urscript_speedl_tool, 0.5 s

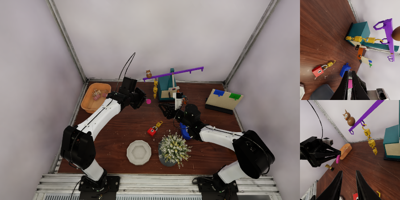R 84 687 505, -72 16 68, 63 55 54, 28. L -17 675 542, 50 67 54, 52 -74 43, 9. Camera 894, 2 79 62, 100 -2 0

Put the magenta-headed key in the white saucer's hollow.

speedl(in_tool([0.000, -0.001, 0.000, 0.00, 0.00, 0.00]), a=5) # right
rq_move(179) # right
speedl(in_tool([-0.034, 0.006, 0.019, -0.10, 0.01, -0.20]), a=5) # left
rq_move(255) # left
